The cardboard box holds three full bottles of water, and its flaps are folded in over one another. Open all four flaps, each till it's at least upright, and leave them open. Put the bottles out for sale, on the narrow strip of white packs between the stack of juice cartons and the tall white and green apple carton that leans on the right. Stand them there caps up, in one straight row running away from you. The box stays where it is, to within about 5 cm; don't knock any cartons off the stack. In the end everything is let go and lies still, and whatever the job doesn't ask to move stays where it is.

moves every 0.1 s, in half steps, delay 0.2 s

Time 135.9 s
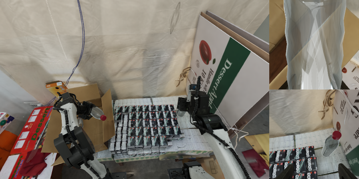C548 R568637353512553584599500486070 L425670358539580545533442574057

R473458477506484500500 L534360496531496484490
R469456472506484500500 L545356490527496477490
R461454470506482500500 L553350489525494475490
R465454472508482500500 L549354490527496479490
R461452472508482500500 L563350491525496473490
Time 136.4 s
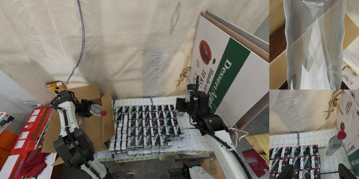C548 R564635352507554584600500492070 L426664358541578547523442578057

R471458476506486500500 L557366487525500477490
R457454474506482500500 L569352486524498471490
R469460478506488500500 L559366485525500477490
R465462478506486500500 L563362483523498473490
R461462478504486500500 L577358482520500467490
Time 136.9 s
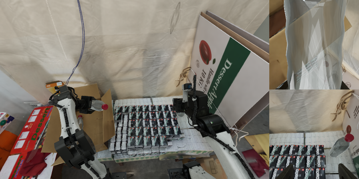C548 R557631350499553585600500501070 L432654359546575547511442581057

R471464480504490500500 L569368482522500471490
R463462482504490500500 L583364480520502465490
R465468484502492500500 L585372478516502463490
R451466483502488500500 L601372475510502458490
R469470484502494500500 L583382478516504465490
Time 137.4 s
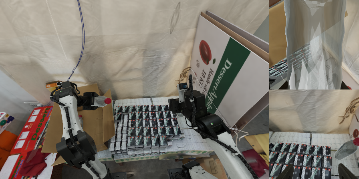C548 R549628348491552585599500510070 L440646360553571546501445583057

R467468484504492500500 L591390477512506461490
R469468486504494500500 L585394474512504463490
R455464486504490500505 L597398475508506458490
R447462487502488500505 L613402474504510454490
R453464486502490500500 L608406473506510454490
